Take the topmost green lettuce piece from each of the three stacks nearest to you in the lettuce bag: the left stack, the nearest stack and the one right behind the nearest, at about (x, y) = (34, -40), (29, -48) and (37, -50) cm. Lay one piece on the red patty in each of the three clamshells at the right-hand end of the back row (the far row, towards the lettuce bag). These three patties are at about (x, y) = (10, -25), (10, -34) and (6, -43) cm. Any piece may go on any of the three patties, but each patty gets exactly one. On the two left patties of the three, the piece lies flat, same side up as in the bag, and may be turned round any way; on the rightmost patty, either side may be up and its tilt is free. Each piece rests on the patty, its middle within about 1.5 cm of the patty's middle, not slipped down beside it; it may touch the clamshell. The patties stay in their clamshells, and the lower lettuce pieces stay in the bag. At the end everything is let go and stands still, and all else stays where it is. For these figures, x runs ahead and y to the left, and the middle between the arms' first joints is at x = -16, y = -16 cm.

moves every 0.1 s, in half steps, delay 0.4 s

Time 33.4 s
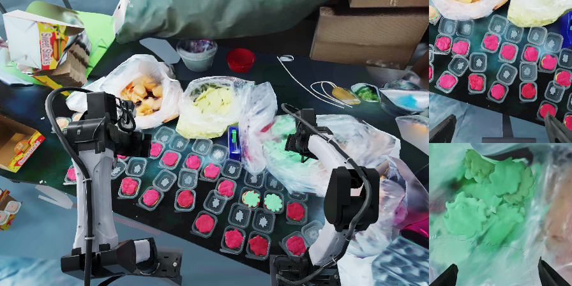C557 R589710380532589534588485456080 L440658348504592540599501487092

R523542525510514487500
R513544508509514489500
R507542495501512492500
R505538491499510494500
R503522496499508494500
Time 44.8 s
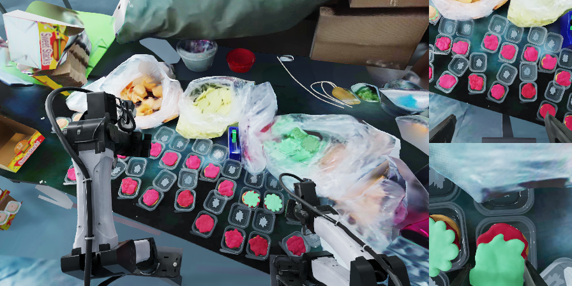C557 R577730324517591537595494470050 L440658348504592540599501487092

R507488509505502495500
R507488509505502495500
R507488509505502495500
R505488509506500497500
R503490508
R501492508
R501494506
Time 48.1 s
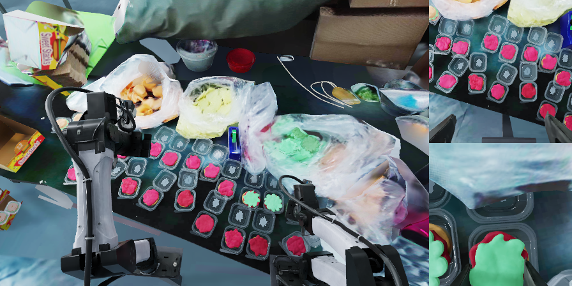C557 R579735325520590539595493469050 L440658348504592540599501487092

R500500500500500500514
R500500500500500500508
hold
hold
hold
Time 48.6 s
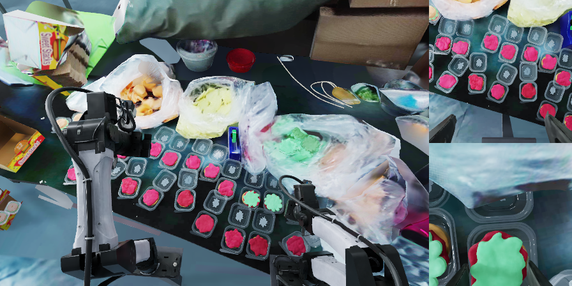C557 R579735326520590539595493469059 L440658348504592540599501487092

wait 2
R500488500500500500495
R500474500500500500495
R500446502500500500495
R498416518508500499495
R487388528512500501506
R479374523512500501508
R470384518512500503505
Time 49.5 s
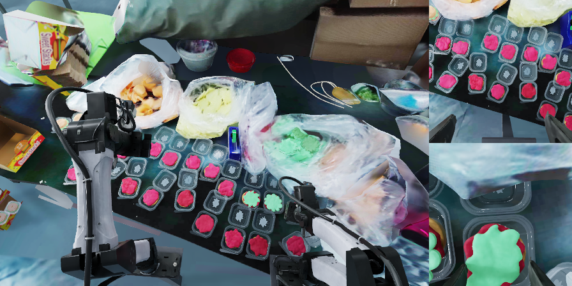C557 R579734322520592534595490469058 L440658348504592540599501487092

R466400516514502502500
R471426512512504503500
R477440509510506503500
R487456510510508503500
R491468511511506505500
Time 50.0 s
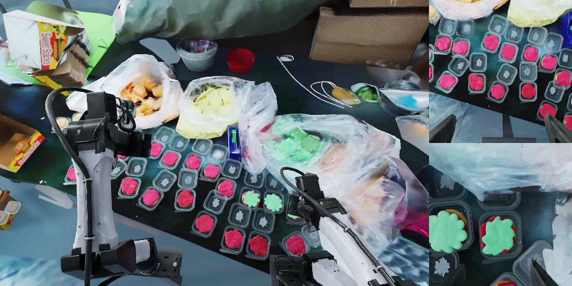C557 R577716322521591535595489471064 L440658348504592540599501487092

R495476509508506503500
R495478509506504503500
R493478509506504503500
R493478507506502503500
R493478507506502503500
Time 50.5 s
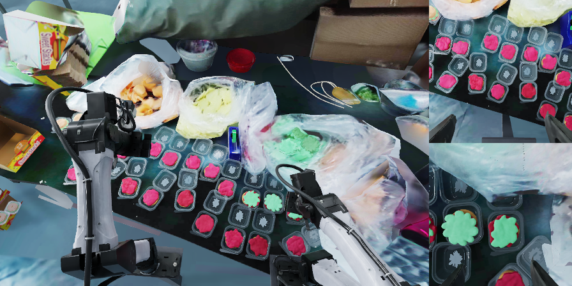C557 R574710323521591536595490470064 L440658348504592540599501487092

R493478507506502503500
R493478507506502503500
R493478507506502503500
R495478509506502503500
R493478509506502503500
R495482507506500503500
R495486505
R497486504
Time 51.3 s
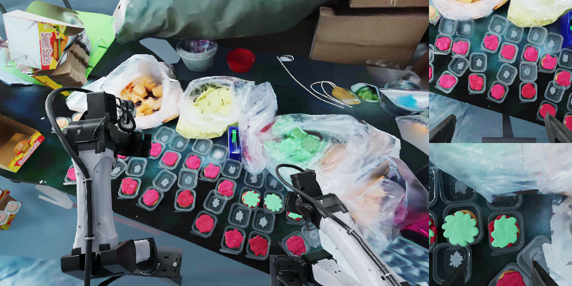C557 R574710323521591537595490469064 L440658348504592540599501487092

R497488504
R497488504
R497488504
R497488504
R497488504
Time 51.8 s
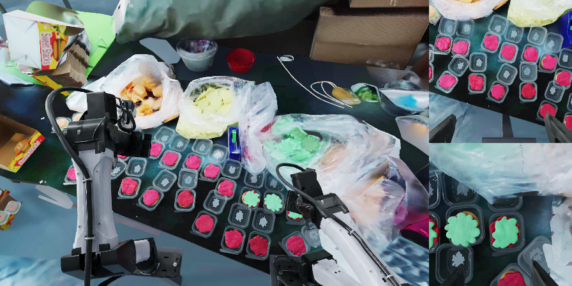C557 R574709323521590538595491469064 L440658348504592540599501487092

R496492502
R496496500
hold
hold
hold
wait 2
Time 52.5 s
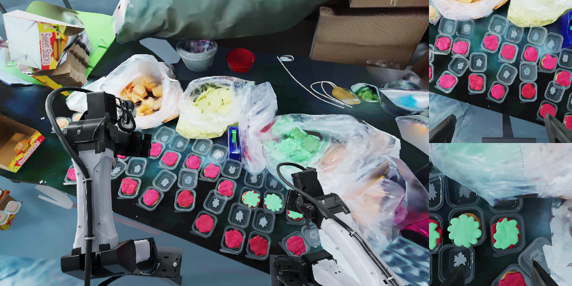C557 R574707324520590539595492469064 L440658348504592540599501487092

hold
hold
hold
hold
hold
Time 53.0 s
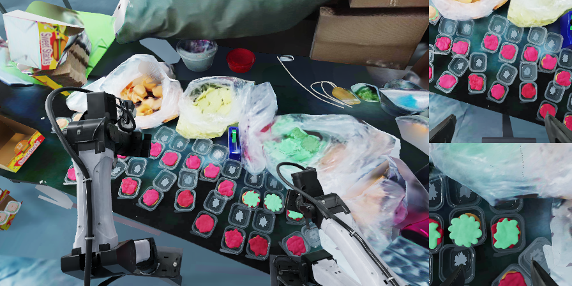C557 R573707324520590539595492469064 L440658348504592540599501487092

hold
hold
hold
hold
hold
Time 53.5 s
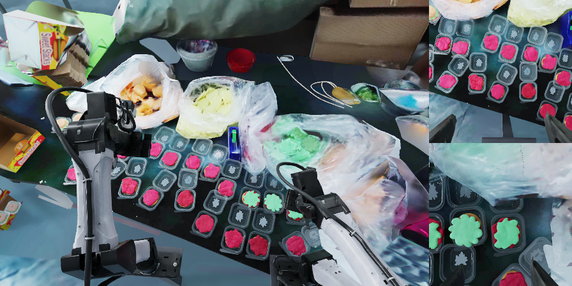C557 R573707324520590539595492469064 L440658348504592540599501487092

done
